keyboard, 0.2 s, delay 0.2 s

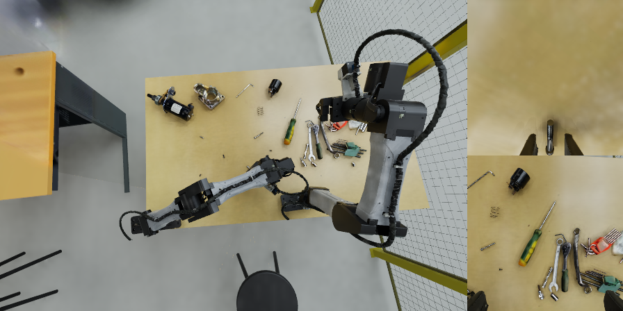R 303 592 266, -6 87 48, 99 0 14, 93. L 83 896 101, -16 97 18, -71 2 -71, 24. Camera 915, 0 98 19, 100 0 0

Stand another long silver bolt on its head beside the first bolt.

L> x1
